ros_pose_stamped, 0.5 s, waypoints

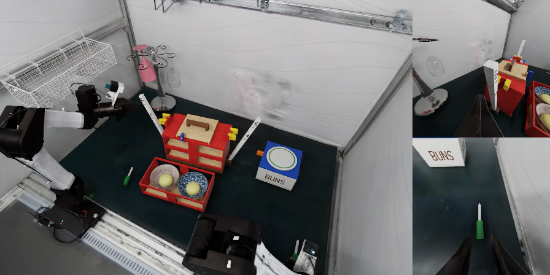R 153 -466 60, 77 -1 -64, 1 -100 3, 36. L 392 278 228, 71 -70 -9, -70 -71 1, 0. Camera -134 -299 817, 61 30 -73, 44 -90 0
right_pose: {position: {x: 0.1532, y: -0.4662, z: 0.0602}, orientation: {x: 0.906, y: 0.010, z: 0.424, w: 0.012}}
right_gripper: {position: 0.0359}
left_pose: {position: {x: 0.3921, y: 0.2778, z: 0.2279}, orientation: {x: 0.685, y: -0.277, z: 0.620, w: 0.262}}
left_gripper: {position: 0.0000}

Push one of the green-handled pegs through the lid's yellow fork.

right_pose: {position: {x: 0.1744, y: -0.4624, z: 0.0201}, orientation: {x: 0.905, y: 0.007, z: 0.425, w: 0.006}}
right_gripper: {position: 0.0365}
left_pose: {position: {x: 0.3919, y: 0.2787, z: 0.2310}, orientation: {x: 0.685, y: -0.277, z: 0.623, w: 0.257}}
